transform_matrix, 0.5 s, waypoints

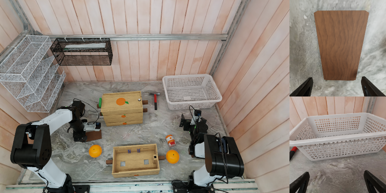R 366 -346 99, 97 -6 -24, -7 -100 -3, 94. L 294 289 28, 1 0 -100, -98 -21 -1, 77. Camera -119 -62 882, 63 -1 -77, -2 -100 0
right matrix: 0.236 -0.074 0.969 0.366 -0.050 -0.997 -0.065 -0.346 0.970 -0.033 -0.239 0.099; gripper: 0.094
left matrix: 0.206 -0.979 0.009 0.294 -0.979 -0.206 0.005 0.289 -0.003 -0.010 -1.000 0.028; gripper: 0.077

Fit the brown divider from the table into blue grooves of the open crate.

right matrix: 0.236 -0.075 0.969 0.366 -0.050 -0.997 -0.065 -0.346 0.971 -0.033 -0.239 0.099
left matrix: 0.206 -0.979 0.006 0.290 -0.979 -0.206 0.006 0.289 -0.004 -0.007 -1.000 0.012; gripper: 0.078
